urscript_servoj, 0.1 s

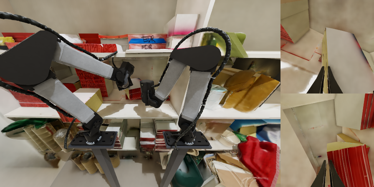R joints 52 94 22 63 55 108, 319 -48 148, 99 -6 -9, -7 18 -98, 10. L joints -35 71 40 -10 -34 -46, 327 113 157, 83 9 -55, 29 -91 29, 10. Camera -247 0 413, 87 0 -49, 0 -100 0
servoj([0.9043, 1.6396, 0.3857, 1.0983, 0.9575, 1.8796]) # right
rq_move(227) # right
servoj([-0.6114, 1.2311, 0.6924, -0.1814, -0.5865, -0.8098]) # left
rq_move(227) # left

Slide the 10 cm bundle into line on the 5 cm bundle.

servoj([0.9206, 1.6388, 0.3874, 1.0545, 0.9267, 1.8793]) # right
